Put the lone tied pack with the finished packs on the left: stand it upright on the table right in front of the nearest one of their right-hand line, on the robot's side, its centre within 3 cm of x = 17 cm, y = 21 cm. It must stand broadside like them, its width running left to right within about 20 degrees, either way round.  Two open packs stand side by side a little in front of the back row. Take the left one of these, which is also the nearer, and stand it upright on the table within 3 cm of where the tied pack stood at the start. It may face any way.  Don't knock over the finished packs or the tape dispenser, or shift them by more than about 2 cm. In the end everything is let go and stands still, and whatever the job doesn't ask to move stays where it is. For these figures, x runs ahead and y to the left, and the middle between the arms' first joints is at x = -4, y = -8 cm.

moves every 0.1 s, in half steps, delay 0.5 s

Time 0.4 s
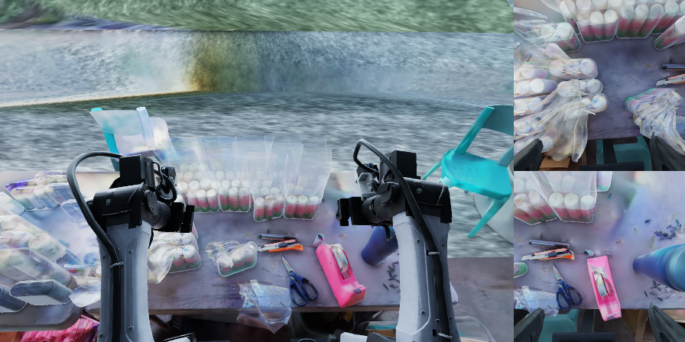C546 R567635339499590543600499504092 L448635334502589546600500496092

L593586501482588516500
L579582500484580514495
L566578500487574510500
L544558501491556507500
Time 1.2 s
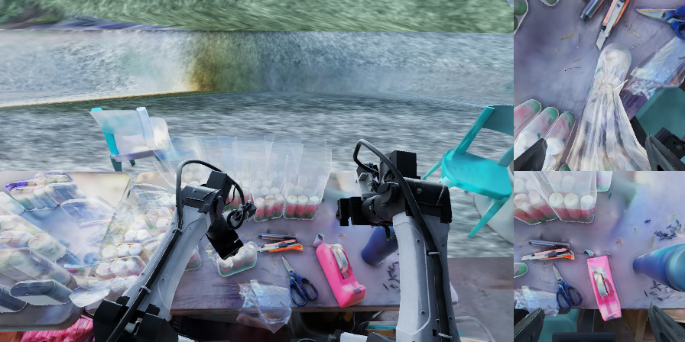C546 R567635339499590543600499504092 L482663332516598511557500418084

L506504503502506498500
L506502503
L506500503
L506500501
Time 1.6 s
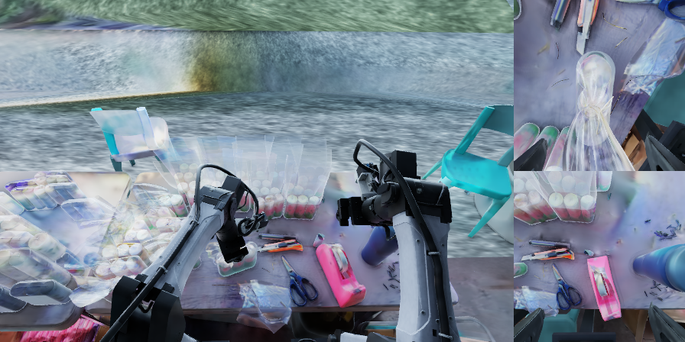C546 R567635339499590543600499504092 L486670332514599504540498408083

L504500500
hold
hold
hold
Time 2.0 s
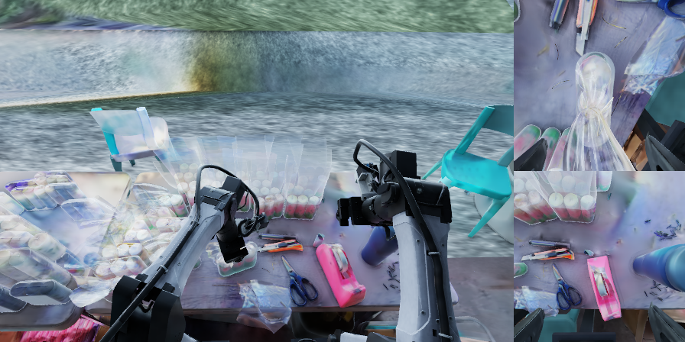C546 R567635339499590543600499504092 L487670332515599505538499408083

L502508500498502500500
L504516500
L504534502498506500500
L506548503498506500500
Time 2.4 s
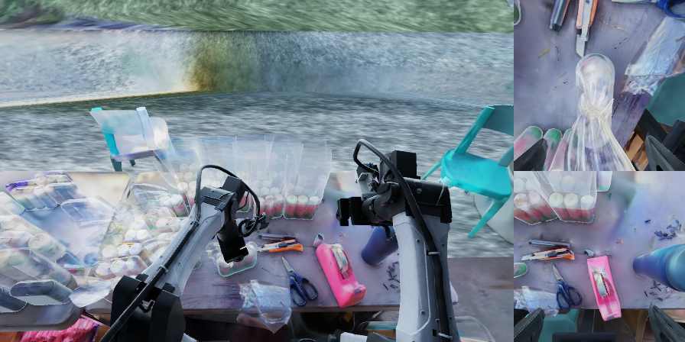C546 R567635339499590543600499504092 L487670332515599505537499407083

L506554501496506500500
L508554499
L508552497
L508550497
L506536497
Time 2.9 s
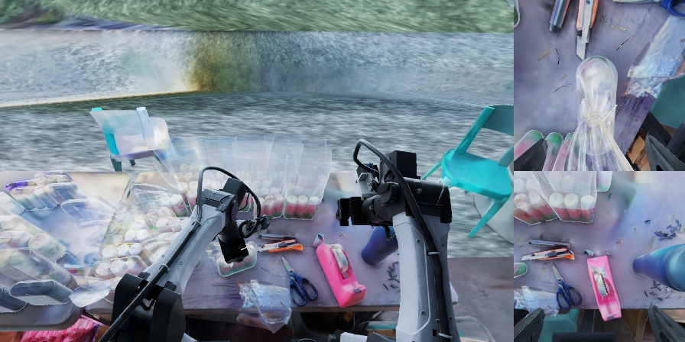C546 R567635339499590543600499504092 L487672333515599506536500407083

L506526497
L504512497498498500460
L502506496498498500460
L502504498498498500460
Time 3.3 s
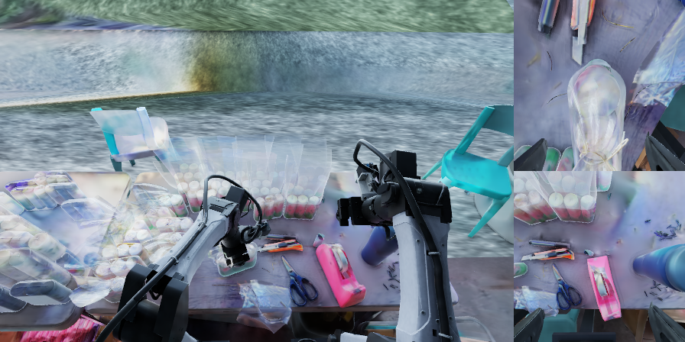C546 R567635339499590543600499504092 L488682334515599505533500406083

L502502500498498498460
L502502500498498498460
L502502500498496500460
L502502498498496500460
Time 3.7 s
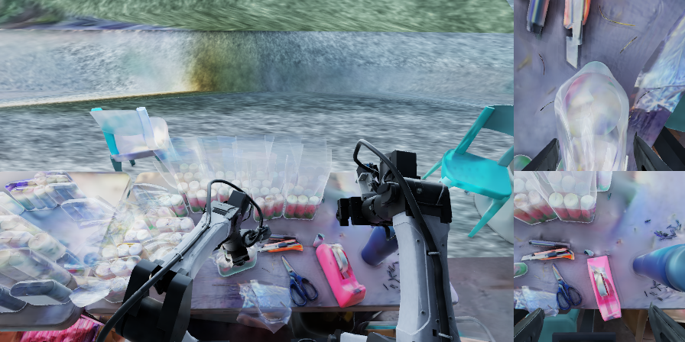C546 R567635339499590543600499504092 L489686334515599504532499405054

hold
hold
hold
hold
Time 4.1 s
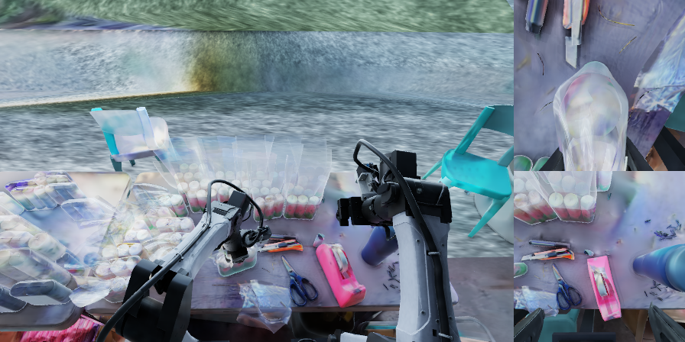C546 R567635339499590543600499504092 L489686333515599504532499405043

R493506509502490500500 L498488498
R484512518502482500500 L497474496
R463526542506458499500 L489446489500500498490
R442538563508436499500 L482420484
R423550573508418501500 L457420473517512496490
R414554576508408501500 L436422466531520494490
R410552578510402501500 L406440460533528496490
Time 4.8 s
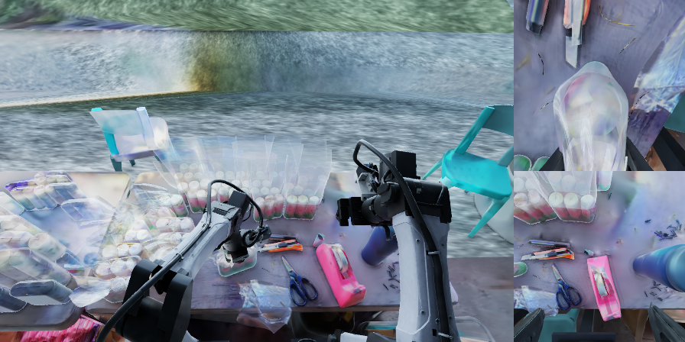C546 R567635339499590543600499504092 L489686333515599504533499406043

R406550577512398501500 L388466456522532499490
R406548579516398502500 L377482471514534502490
R407534583522398503500 L375484481512538501490
R407526585526396505500 L374482491514542502490
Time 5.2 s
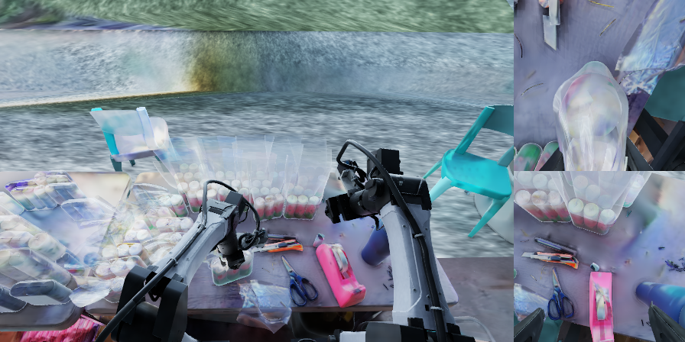C546 R562640349490589545596497528092 L486683327513599496534492406043

R407526583526396505500 L374482495514544502490
R408538575524396505500 L389486499512540501490
R411544570525396507500 L400488508514536502490
R420546559525406507500 L430494514516530502490
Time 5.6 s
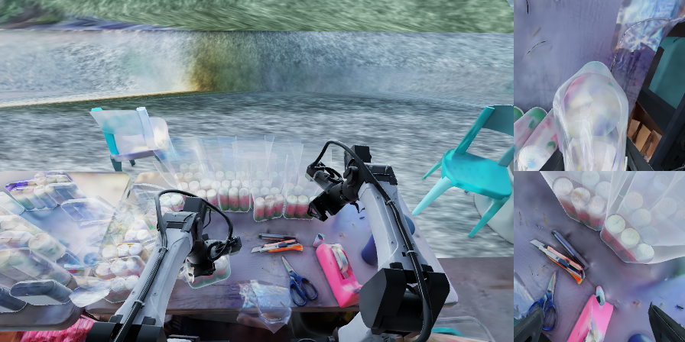C546 R548655363467589533568498573092 L465677320515599504528499404043

R427544550525414509500 L452502514516522504490
R444528533521434509500 L476514515514518504490
R456514527519450508500 L489524509510512501490
R472498517515470508500 L498528498504508498490
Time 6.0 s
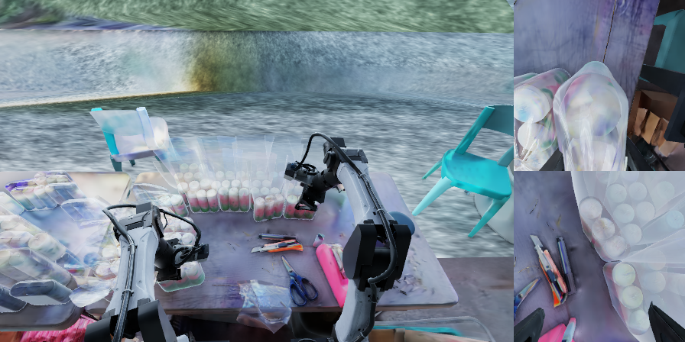C546 R536664376453587517524494597092 L445679317518598502519498402043

R478490511513482508500 L498522496504506498490
R481488504507490507500 L496506500504504500490
R481490504505494507500 L496502500504504500490
R481490504503496506500 L496502500504504500514
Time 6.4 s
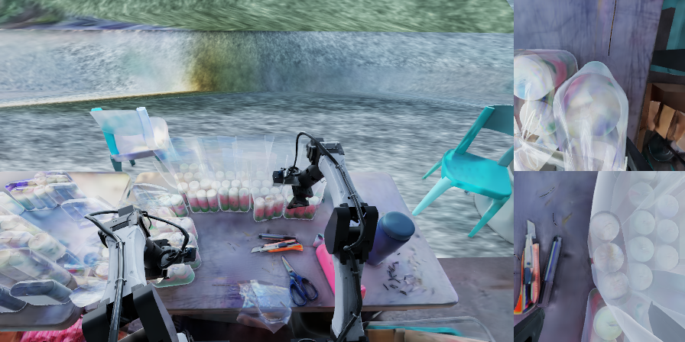C546 R528673383448586502485489598092 L438683319517598505510503401043

R483490504503496506500 L496502500504504500513
R485490504503496506500 L496502500504504500512
R492498501 L497498496
R496504500 L496498498
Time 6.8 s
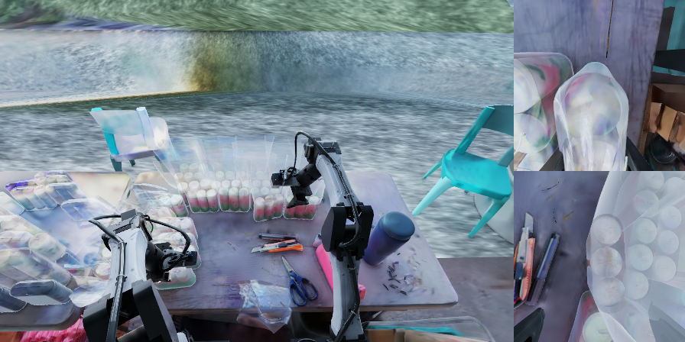C546 R527674384448585501477485596092 L438686318518598504509502400043

R498504500 L498496500
L498496500
hold
hold
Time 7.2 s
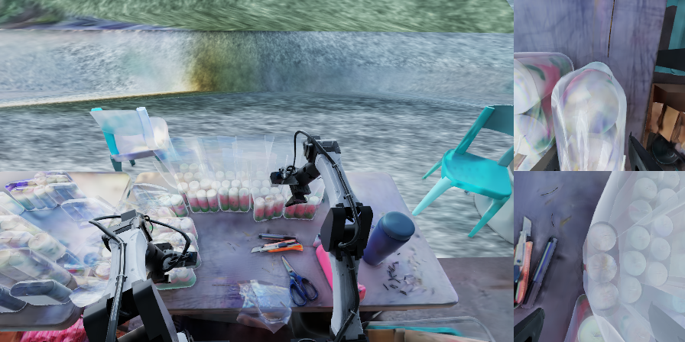C546 R525672385446584502475482595092 L438687319518598505508503400053

hold
hold
R498506498 L498488500
R492510497 L496480500
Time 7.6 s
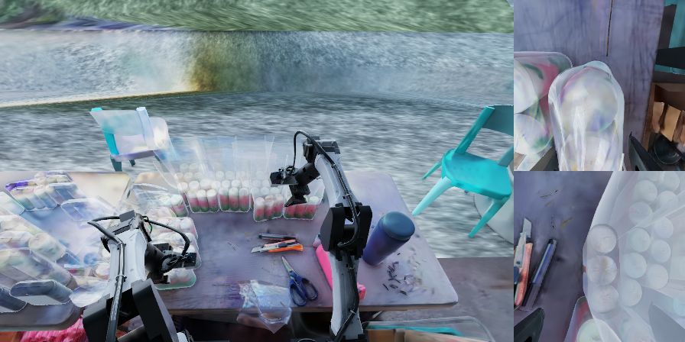C546 R524673385445583501475482595092 L438687318518598505507504400054

R485526494496498500500 L492454499
R477534491494496499500 L485430504506500503500
R475538491494496497500 L484404516513498506500
R477544489494496497500 L485390520519498506500
R485542490492498497500 L497376528528496505513
R493532491492500497500 L504368537536492504513
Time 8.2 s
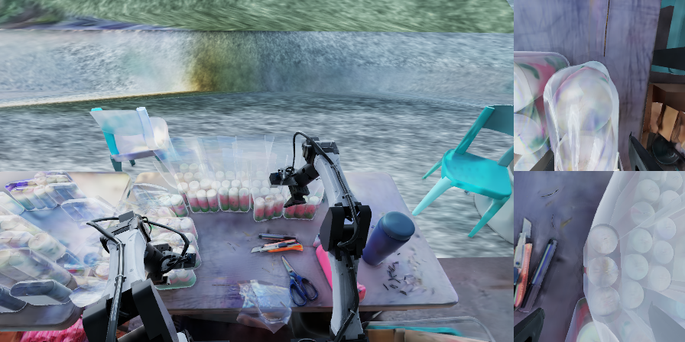C546 R524674385445583501475482595092 L438687318519598504507503400054

R500522496 L508378535536492504513
R504520497 L510392531532490502508
R504518497 L509422523522490499507
R504518497496504498500 L508442519516492498505
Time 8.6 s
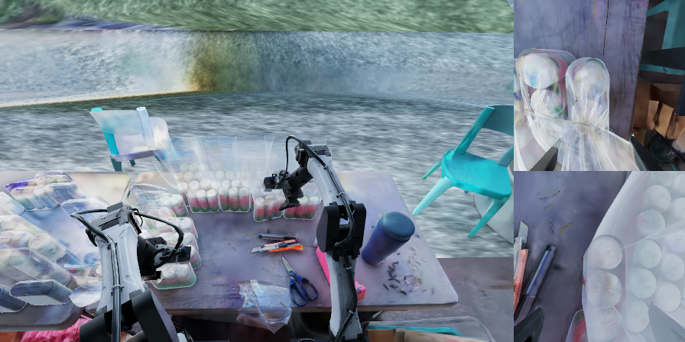C546 R519678384445584498471483594092 L437672317519598507509505401057

R504518497 L506464513510494497500
R505516495494504497500 L505476511506494499500
R504504497 L503482506504496500500
L501482506
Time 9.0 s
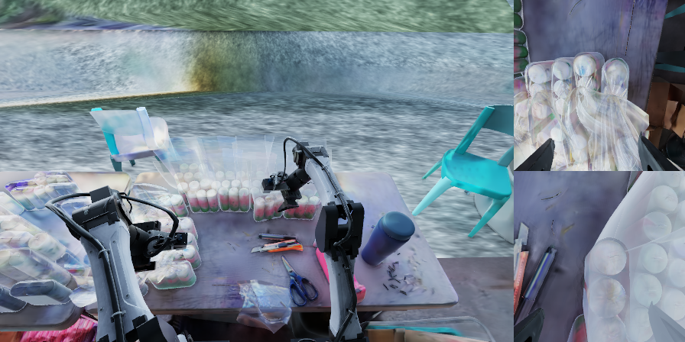C546 R518680383445584497470484594092 L437655322516596524511522403071

L501482506
L501484506
L500488504
L502494502
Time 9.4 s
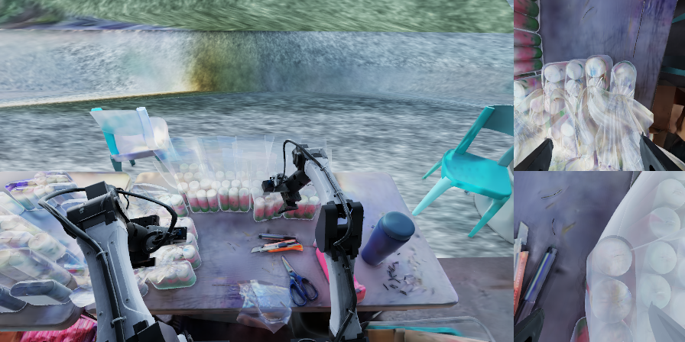C546 R518682383445584496470485594092 L438651323517595528513526404074

L502496500
hold
hold
R500496500
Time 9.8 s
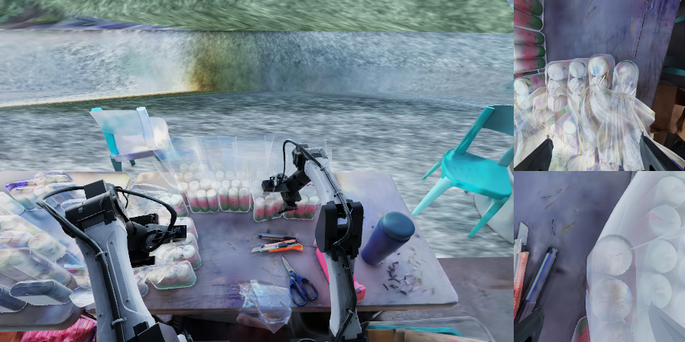C546 R518682383446584496471486595092 L438650323516594529514527405074

R500496500
R500496500502500500460
R500496500502500500460
R500494500502500500479
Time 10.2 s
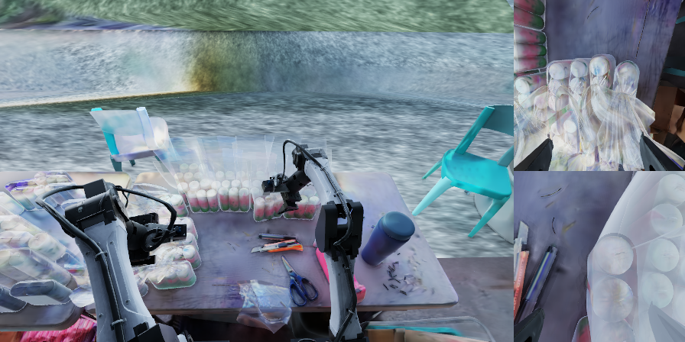C546 R518682383446584496471486595092 L438649323516594529515527405074

R500492500
R500492500
R500492500
R500492500
R500492500
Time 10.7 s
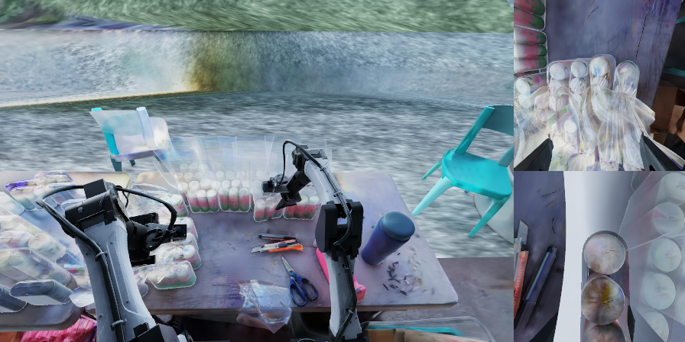C546 R518683383446584496471487595052 L438649323516594529515527405074

R492508499502498500500
R482522498
R474536495498496500500
R469544488494496499500
R477532491494496499500
R487524492494498499500
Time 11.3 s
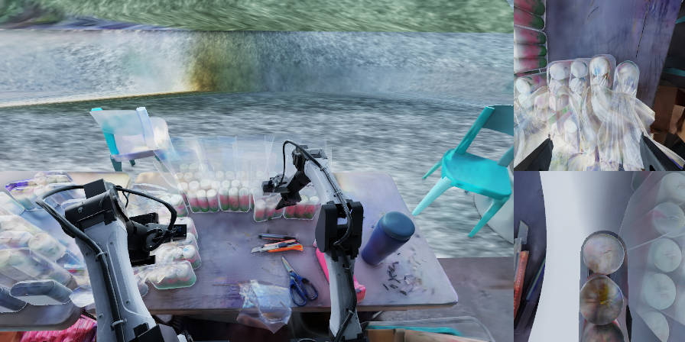C546 R518683383446584495471487595050 L438649323516594529515527405074

R494518497
R496516498
R496518498
R496518498
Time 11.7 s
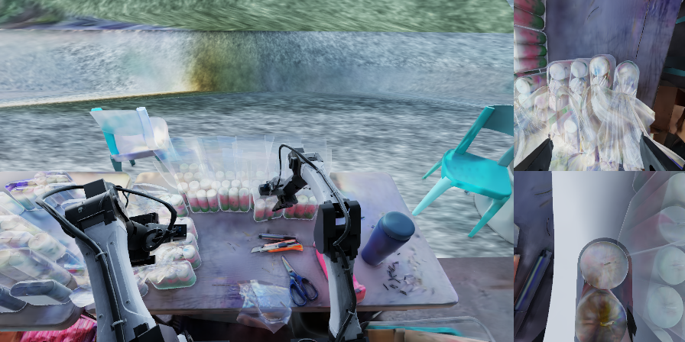C546 R515687383446584496470485594050 L438649323516594529515527405074

R496516498496500500460
R496516498496500500460
R498516498496500500460
R498516498496500500460
R498516498496500500460
R496502498
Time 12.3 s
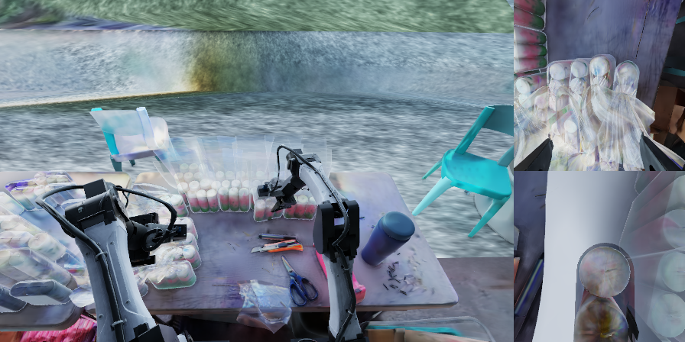C546 R514687382446584496469485594046 L438649323516594529515527405074

R494490497
R492458499498502500490
R488426501
R473404505504506502490
